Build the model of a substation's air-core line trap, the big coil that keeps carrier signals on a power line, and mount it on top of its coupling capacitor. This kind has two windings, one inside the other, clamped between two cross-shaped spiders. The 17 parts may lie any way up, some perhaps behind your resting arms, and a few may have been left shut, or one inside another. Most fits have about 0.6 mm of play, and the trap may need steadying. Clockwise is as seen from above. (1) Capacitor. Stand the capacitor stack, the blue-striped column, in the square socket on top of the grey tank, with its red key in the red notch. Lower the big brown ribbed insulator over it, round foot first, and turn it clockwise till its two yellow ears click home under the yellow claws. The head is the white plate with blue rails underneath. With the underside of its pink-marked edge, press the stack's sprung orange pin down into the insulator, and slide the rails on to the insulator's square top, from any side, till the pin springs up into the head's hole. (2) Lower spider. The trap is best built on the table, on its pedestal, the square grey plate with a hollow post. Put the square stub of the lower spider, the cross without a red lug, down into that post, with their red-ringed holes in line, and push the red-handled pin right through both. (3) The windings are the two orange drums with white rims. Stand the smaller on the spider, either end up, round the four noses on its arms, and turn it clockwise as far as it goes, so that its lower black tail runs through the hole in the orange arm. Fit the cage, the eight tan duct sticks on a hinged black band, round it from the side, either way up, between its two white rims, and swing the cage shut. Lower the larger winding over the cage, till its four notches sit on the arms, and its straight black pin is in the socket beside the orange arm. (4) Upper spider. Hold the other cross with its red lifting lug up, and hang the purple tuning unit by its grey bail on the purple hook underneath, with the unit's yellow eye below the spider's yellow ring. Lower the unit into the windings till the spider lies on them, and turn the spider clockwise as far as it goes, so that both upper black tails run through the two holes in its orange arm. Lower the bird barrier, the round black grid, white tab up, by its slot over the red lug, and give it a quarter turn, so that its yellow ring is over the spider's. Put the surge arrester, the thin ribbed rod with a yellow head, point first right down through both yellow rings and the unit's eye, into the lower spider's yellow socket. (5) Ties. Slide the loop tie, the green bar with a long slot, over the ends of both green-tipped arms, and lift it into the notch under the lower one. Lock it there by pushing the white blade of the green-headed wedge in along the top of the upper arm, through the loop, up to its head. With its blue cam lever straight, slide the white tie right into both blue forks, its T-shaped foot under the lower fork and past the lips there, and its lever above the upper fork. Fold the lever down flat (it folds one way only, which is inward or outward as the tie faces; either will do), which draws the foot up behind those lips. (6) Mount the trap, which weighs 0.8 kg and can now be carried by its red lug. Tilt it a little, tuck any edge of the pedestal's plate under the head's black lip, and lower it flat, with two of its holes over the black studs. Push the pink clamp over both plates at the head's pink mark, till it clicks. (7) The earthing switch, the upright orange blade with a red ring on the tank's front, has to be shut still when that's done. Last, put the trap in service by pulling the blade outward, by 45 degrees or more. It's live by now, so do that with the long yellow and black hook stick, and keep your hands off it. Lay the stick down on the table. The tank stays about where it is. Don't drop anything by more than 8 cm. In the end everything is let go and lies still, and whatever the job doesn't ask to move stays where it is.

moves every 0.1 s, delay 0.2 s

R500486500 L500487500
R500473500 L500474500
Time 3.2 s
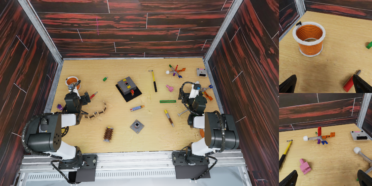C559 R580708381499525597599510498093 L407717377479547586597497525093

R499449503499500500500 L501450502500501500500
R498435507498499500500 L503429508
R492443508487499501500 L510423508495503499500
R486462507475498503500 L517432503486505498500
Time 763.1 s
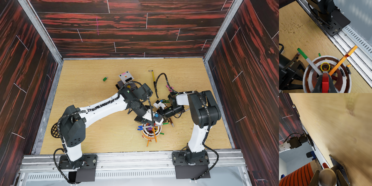C559 R522727334415543470549586487026 L522695317559571461442504418008

L496506499499499503493
L496506499499499503493
L496506499499499503493
L496506499499499503493
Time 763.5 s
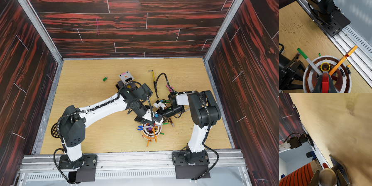C559 R522727334415543470549586487026 L522695317559571462442504418008

L496506499499499503493
L496506499499499503493
L496506499499500503493
L496506499500500503493
L497503499
L497501500500500501493
L498498499
L499495499500500500493
L498496499
L497496499500500501493
L497497499
L496497499500499502493
L496497499
L496497499500499503493
L496497499
L496497499
L496497499
L496497499
L496497499
L497498499
L498497499
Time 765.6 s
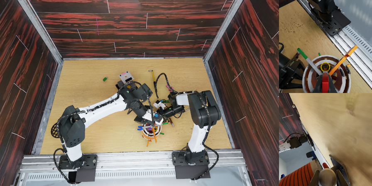C559 R522727334415543470549586487026 L522695317559571462443503418008

L502494500
L503494500
L503494500
L503494501
L503494500
L503494501
L503494501
L503494501
L503494501
L503494501
L503494500
L503494501
L503494501
L503494500
L503495500
L503495501
L503495501
L503495501
L503495500
L503495501
L502494501
L500494502500500498493
L500494500500500499493
L500494499500500500493
L500495500
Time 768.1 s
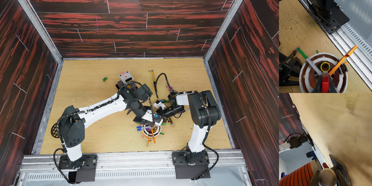C559 R522727334415543469549586487026 L521696317556574462444500417008

L501495502500500498493
L502496501499500497493
L503497501499500496493
L504497500499501496493
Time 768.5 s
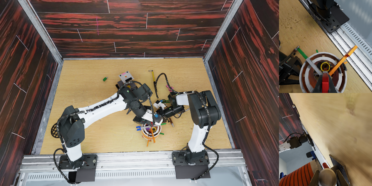C559 R522727334415543469549586487026 L520695317556574462444500417008

L504497500499501496493
L504497500499501496493
L504497500499501496493
L504497500499501496493
L504497500499501496493
L503497500499501496493
L502498500
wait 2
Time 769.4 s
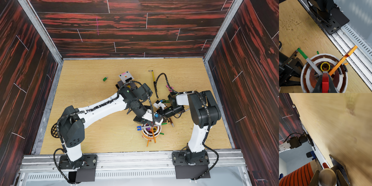C559 R522727334415543469549586487026 L521695317557573462444501417008

hold
hold
hold
hold
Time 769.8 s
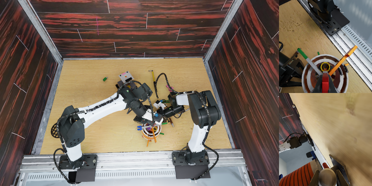C559 R522727334415543469549586487026 L521694317558572462444501417008

hold
hold
hold
hold
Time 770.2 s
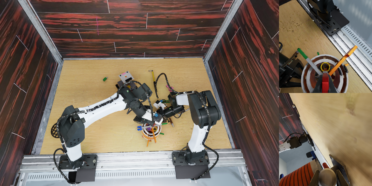C559 R522727334415543469549586487026 L521695317558572461443501418008

L500501500
L500503500
L500504500
L500504500
L501503501
L501503501
L501504501
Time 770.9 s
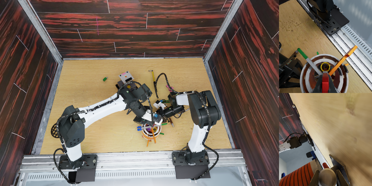C559 R522727334415543469549586487026 L521696317558572461443501418008

L501505500
L500504500
L501502501
hold
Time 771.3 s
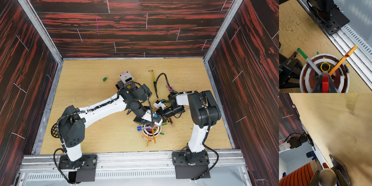C559 R522727334415543469549586487026 L521697317558572461443502418008

hold
L501501499
L501500498
L500502498
L500504499500500502493
L499505498
L499507498
L499507498
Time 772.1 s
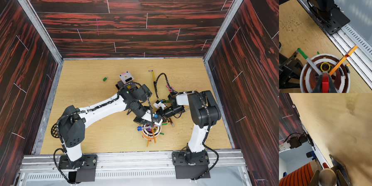C559 R522727334415543469549586487026 L521697317558571461443502418008

L499506499
L499505498
L499504499
L499504499
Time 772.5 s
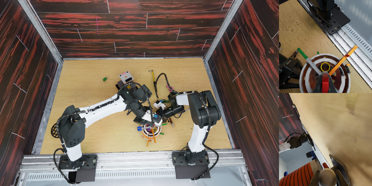C559 R522727334415543469549586487026 L521697317558571462443502418008

L499504498
L499504499
L499504499
L499504499
L499504498
L499504498
L499504499
L499504499
L499504499
L499504498
L499504499
L499504499
L499504499
L499504498
L499504499
L499504499
L499504499
L498504499
L498504500
L498504500
R499500501 L498504500
R499500502501498500490 L498504500500501503493
R498500502 L498504500500502503493
R498500502501496500490 L498504500500503503493
R497500502501495500490 L498504500499504503493
R497500502501495500490 L499504500499504503493
R497500501501494500490 L499506500498505503493
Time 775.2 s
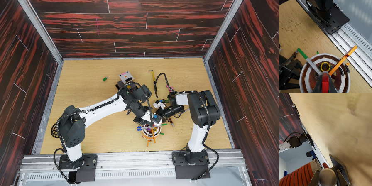C559 R522727334416543468549586487026 L521697317558572461442503419008

R498500501501494499490 L500508500498505504493
R498500500501493499490 L500508500498506504493
R498500500502493499490 L499508499497506504493
R498500499502493499490 L498508499497506504493
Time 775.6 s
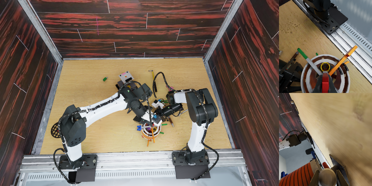C559 R521727334417543464549586489026 L521696317556572460438505422008

R498500499501493499490 L498508498497507503493
R498500499501493500490 L498508497497507503493
R498500498502492500490 L498508496496508503493
R498500498502492500490 L498509494496508503493
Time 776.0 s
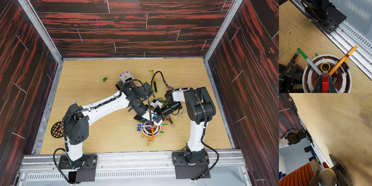C559 R520727335419543461550586491026 L521696318554573458435505424008

R498500497502492500490 L498509494496508503493
R498500497503492499490 L498509493496508503493
R498500497503492499490 L498509494496508503493
R499501497503492499490 L499509494496508503493
